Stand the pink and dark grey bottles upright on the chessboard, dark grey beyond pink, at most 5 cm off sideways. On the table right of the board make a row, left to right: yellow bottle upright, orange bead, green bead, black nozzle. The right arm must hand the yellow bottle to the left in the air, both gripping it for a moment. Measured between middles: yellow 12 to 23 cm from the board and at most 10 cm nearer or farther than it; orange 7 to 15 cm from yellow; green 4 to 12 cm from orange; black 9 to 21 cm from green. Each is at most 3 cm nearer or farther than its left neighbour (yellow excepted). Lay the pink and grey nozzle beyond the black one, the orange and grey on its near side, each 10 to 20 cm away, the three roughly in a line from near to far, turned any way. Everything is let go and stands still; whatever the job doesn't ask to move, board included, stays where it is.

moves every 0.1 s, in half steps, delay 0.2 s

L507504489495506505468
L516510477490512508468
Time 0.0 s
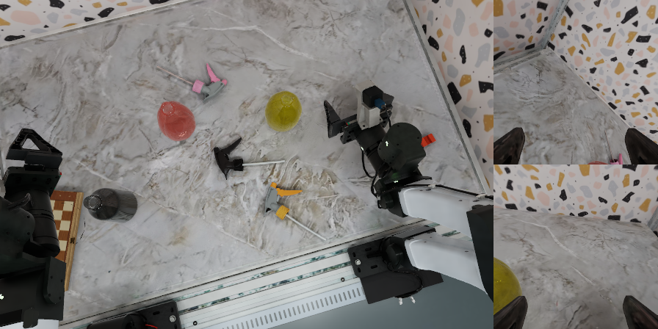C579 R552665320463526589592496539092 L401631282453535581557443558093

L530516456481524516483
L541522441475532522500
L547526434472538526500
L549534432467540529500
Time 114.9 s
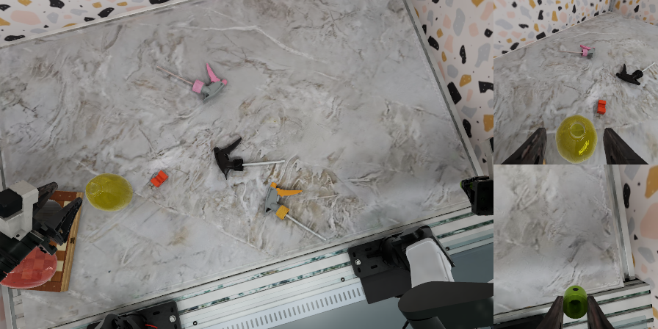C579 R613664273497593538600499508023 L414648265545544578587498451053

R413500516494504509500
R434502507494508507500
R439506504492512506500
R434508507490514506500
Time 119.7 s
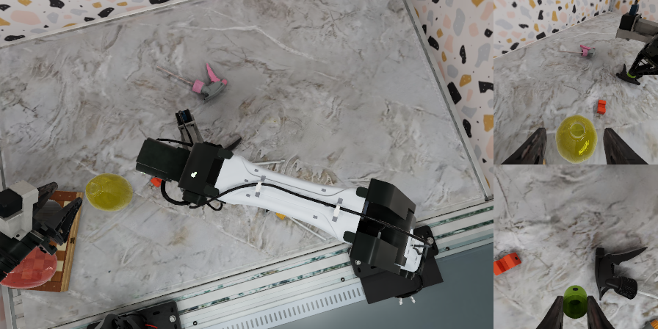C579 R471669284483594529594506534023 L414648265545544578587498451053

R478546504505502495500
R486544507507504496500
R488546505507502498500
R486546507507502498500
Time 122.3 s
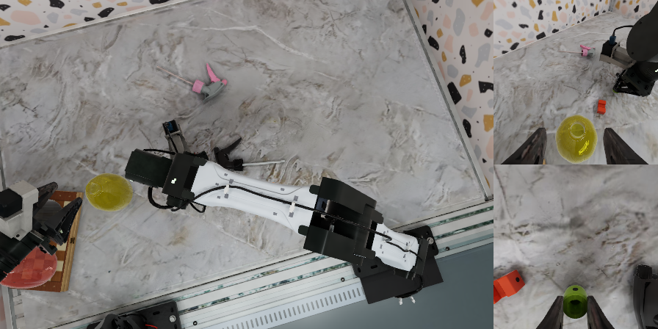C579 R463682284484594529594505535023 L414648265545544578587498451053

R502520501
R502520499
R501520498
R501520498
R502520501
R502520501
R502520501
R502520501
R502520501
R502518501
R500512500
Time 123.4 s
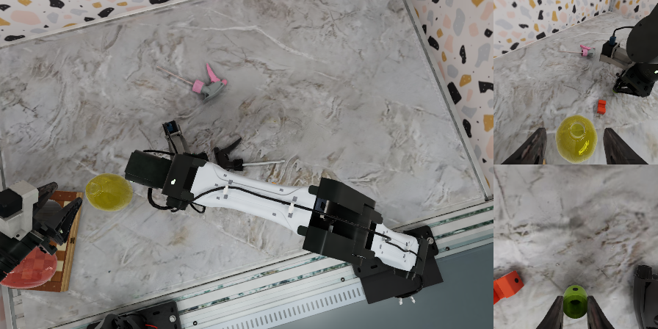C579 R463682284485594530594504535023 L414648265545544578587498451053

R500506500
hold
hold
hold
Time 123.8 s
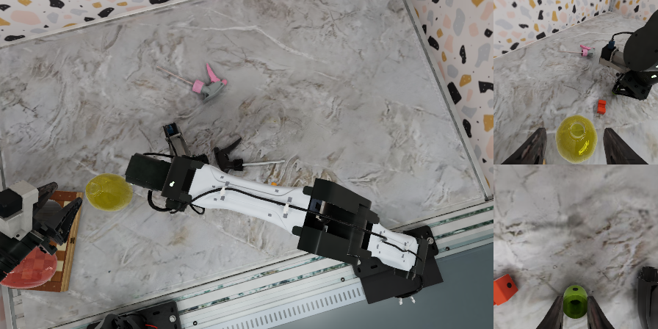C579 R463684284486594531594503534023 L414648265545544578587498451053

hold
R502502501498500499520
R502502501498500499520
R502502501498500499514
hold
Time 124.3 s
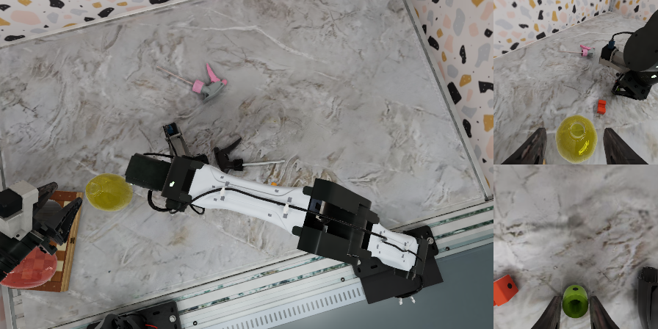C579 R463684284486594532594503534035 L414648265545544578587498451053

R503478495
R505456491
R511412490499496502514
R510368494501492504514
R512366524504478509508
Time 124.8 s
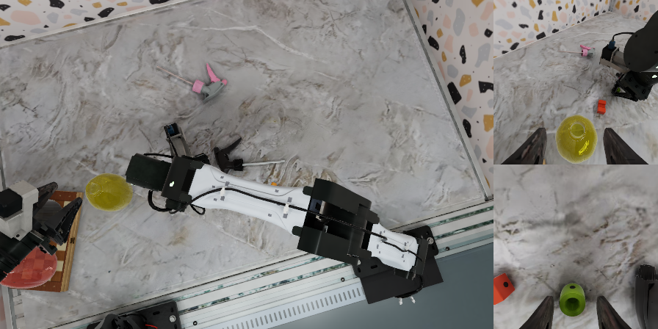C579 R465684284488594531594501534045 L414648265545544578587498451053

R515372552506466516500
R518402557507464514500
R525436577505462512500
R518458579505458512500
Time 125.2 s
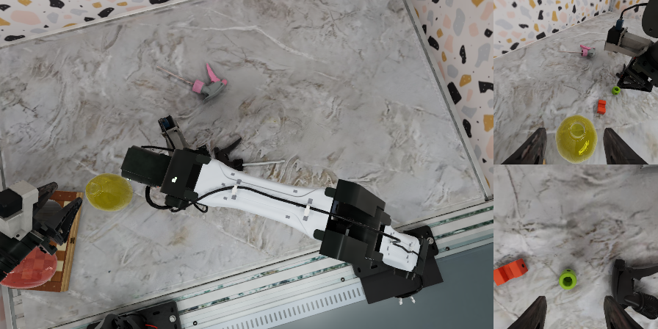C579 R466672286484594531591501542056 L414648265545544578587498451053

R510466565505458514500
R504456569506454516500
R497444574509450521500
R494438567510454523500
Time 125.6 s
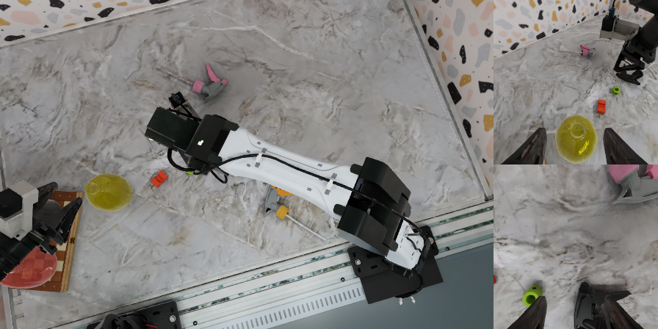C579 R473672299481594529584500554056 L414648265545544578587498451053

R499440572510454523500
R501442575511450522500
R494442567511454522500
R497446572511452522500
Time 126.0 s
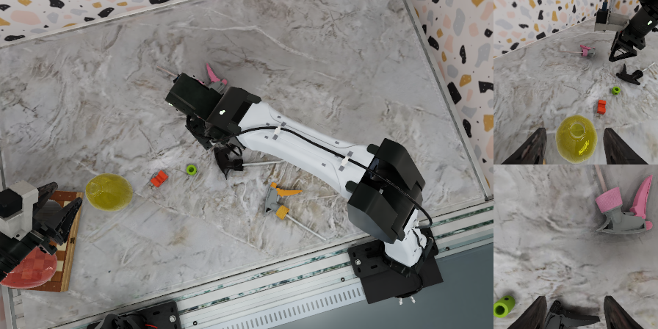C579 R476672310473593526573502568056 L414648265545544578587498451053

R492450575511452522500
R485452571511452522500
R475472564509460519500
R469496546507466514500
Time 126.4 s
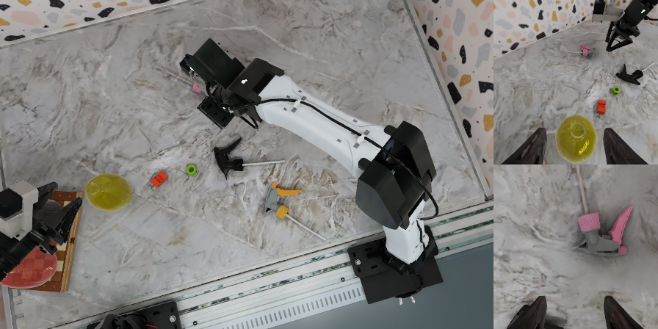C579 R479669322465591523559503580056 L414648265545544578587498451053

R467508530503472513500
R469504525503476513500
R469490525505482514500
R471478523506486516500
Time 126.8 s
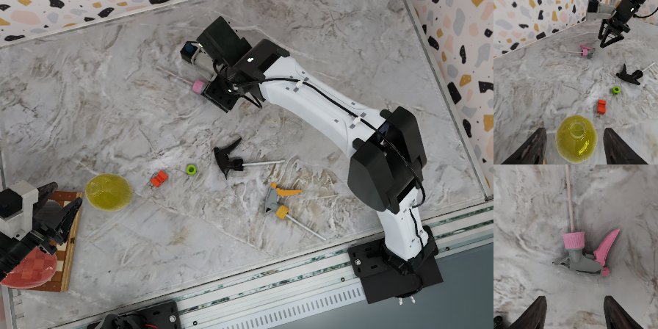C579 R478672329461590519549503587056 L414648265545544578587498451053

R473474524506490516500
R476480520505492514500
R474486520503492513500
R473488517503494513500
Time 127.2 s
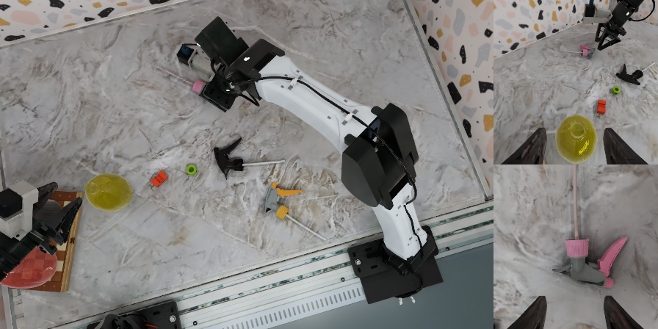C579 R476674330459589518545503589056 L414648265545544578587498451053

R473488516503494513500
R477480515503494513500
R477474515503494513500
R478470513505494514500
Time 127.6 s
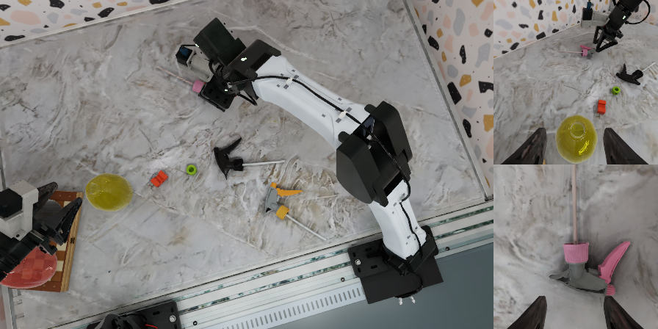C579 R475677331459589517545503589056 L414648265545544578587498451053

R480470511503494513500
R483472510503494513500
R483472510503494511500
R483474510503494511500
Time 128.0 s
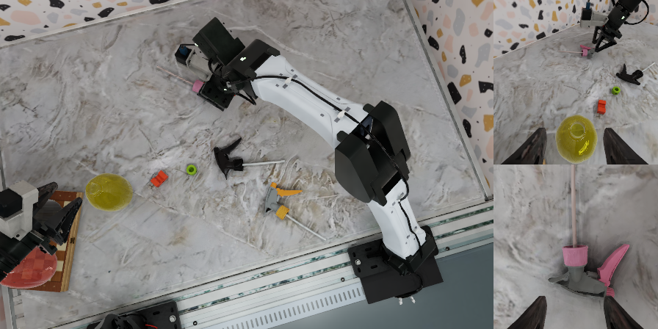C579 R474677332458589518545503589056 L414648265545544578587498451053

R483472510503494511500
R483474510503494511500
R483472510503494511500
R483472510503494513500
R483474510503494511500
R483472510503494511500
R483474510503496511500
R483474510503496511500
R483474510503496511500
R483474510503496511500
R483474510503494511500
R483474508501496511500
R488480507502496509500
R495488505500498506500
R497492503
R497492503
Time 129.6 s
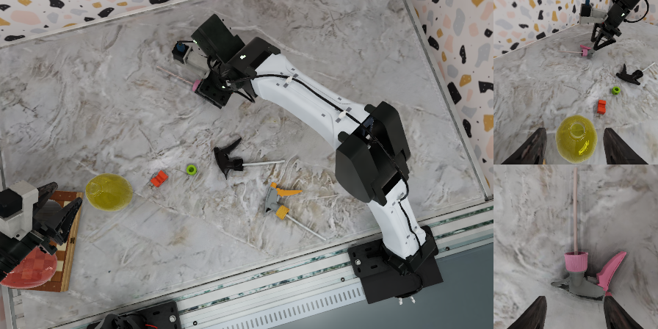C579 R473675332455588518543503590056 L414648265545544578587498451053

R497492503
R497492503
R497492503
R497492503
R497492503
R499492504
R499492504
R492508508
R482522512
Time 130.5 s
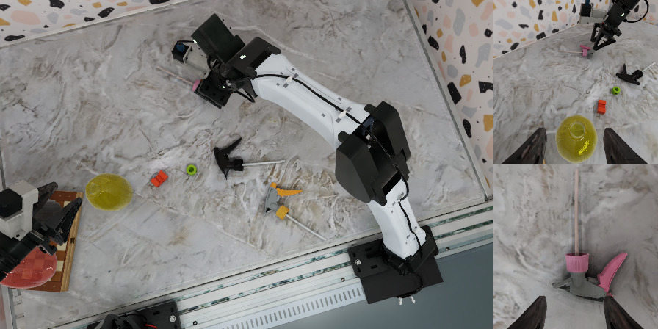C579 R473674332455587518543504590056 L414648265545544578587498451053

R475534516
R471540517499502502500
R469534514
R467526514
R470518513
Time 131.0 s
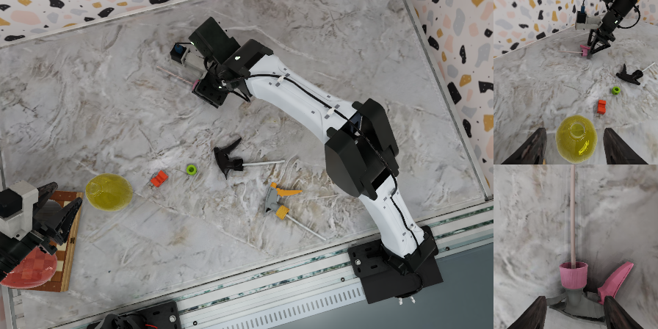C579 R470681335455588518543504590056 L414648265545544578587498451053

R471516509
R482518499
R487516494
R494512492501502498494
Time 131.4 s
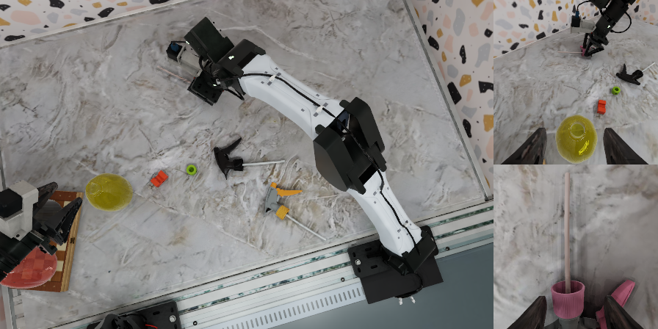C579 R467684338454587519544504590056 L414648265545544578587498451053

R495510495501502498494
R495510495501502498488
R498510493501502498488
R498510493501502498488
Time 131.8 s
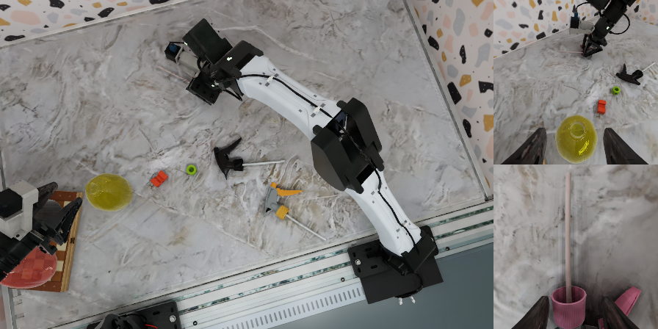C579 R466684338453586519544504590049 L414648265545544578587498451053

R498512493499500498488
R500512492499500498488
R500512492499500498488
R500512492499500498488
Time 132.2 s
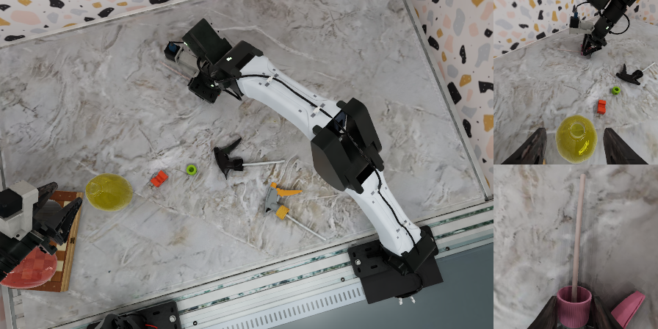C579 R465684338453586519544504590032 L414648265545544578587498451053

R500512492499500498494
R500512492499500498494
R505486491499500498494
R509462490499500498504
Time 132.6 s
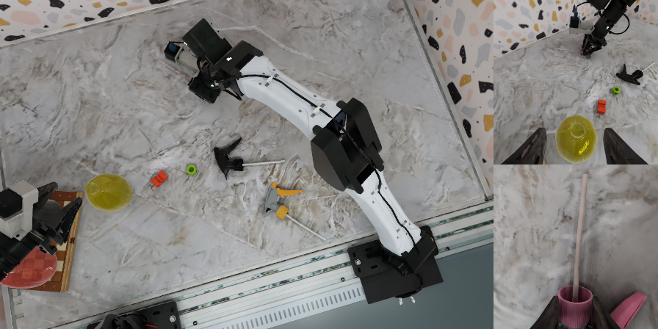C579 R465684338453586519544504590030 L414648265545544578587498451053

R516424488
R523386485
R520372489
R514364495505500505500
R511386497505500505500
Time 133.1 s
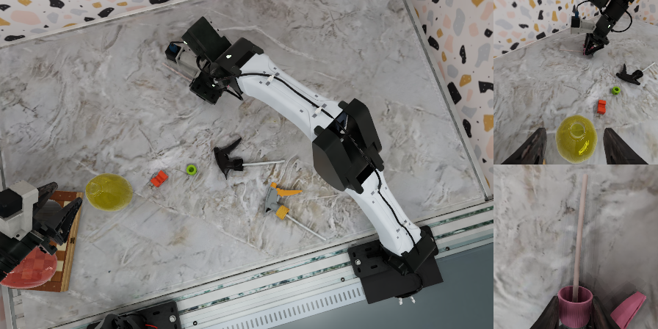C579 R467682336456588516544505590030 L414648265545544578587498451053

R511414497505500505500
R509434496
R509444498
R507442498505500505500
